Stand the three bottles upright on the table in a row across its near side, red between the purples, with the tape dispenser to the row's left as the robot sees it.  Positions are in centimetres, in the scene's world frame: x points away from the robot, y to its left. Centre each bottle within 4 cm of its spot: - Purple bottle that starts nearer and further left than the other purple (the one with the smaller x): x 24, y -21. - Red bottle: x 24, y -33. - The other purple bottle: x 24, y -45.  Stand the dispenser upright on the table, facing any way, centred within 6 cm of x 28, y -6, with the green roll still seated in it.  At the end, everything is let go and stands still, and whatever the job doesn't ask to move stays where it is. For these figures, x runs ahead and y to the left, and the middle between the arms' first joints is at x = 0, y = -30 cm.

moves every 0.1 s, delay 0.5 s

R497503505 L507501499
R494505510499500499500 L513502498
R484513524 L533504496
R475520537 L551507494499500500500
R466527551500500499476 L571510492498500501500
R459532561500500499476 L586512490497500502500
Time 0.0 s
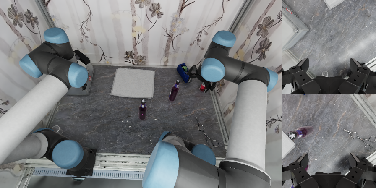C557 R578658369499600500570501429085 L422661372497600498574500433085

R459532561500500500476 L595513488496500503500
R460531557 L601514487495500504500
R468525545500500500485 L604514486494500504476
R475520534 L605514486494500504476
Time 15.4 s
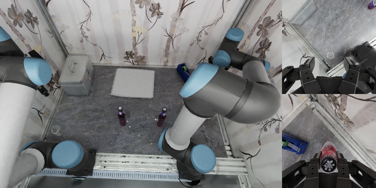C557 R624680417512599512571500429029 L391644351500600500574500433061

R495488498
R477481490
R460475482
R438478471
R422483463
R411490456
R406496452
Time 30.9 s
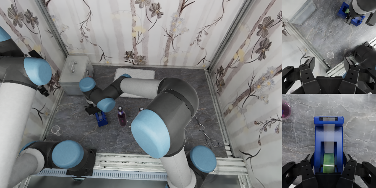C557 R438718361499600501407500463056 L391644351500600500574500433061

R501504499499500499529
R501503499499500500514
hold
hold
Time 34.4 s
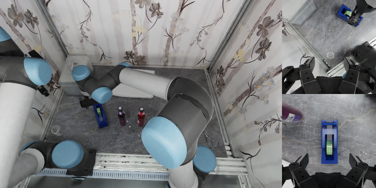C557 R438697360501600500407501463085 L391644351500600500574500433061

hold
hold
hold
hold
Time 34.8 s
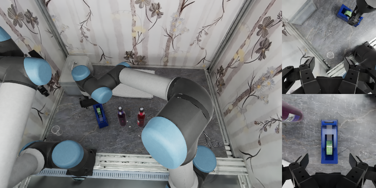C557 R438697360501600500407501463085 L391644351500600500574500433061

hold
hold
hold
hold
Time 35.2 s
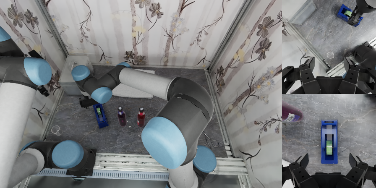C557 R438697361500600500407500463085 L391644351500600500574500433061

done
